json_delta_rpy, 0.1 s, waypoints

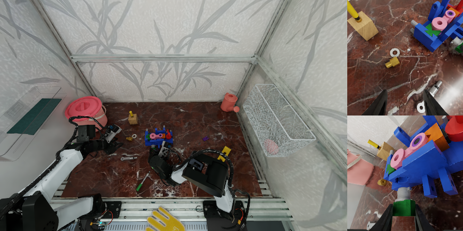R 289 63 47, 82 43 -37, 4 -69 -72, 31. L 308 254 123, 53 -43 -73, -64 -77 -1, 46. Camera -53 -57 797, 64 0 -77, 0 -100 0

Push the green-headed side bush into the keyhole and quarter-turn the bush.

{"right": {"position": {"x": 5.8, "y": 4.4, "z": 3.1}, "rotation": {"roll": -0.1, "pitch": -1.2, "yaw": -0.4}, "grip": 0.21}, "left": {"position": {"x": -5.2, "y": 0.4, "z": -5.9}, "rotation": {"roll": 0.5, "pitch": 1.2, "yaw": -0.5}, "grip": 0.48}}
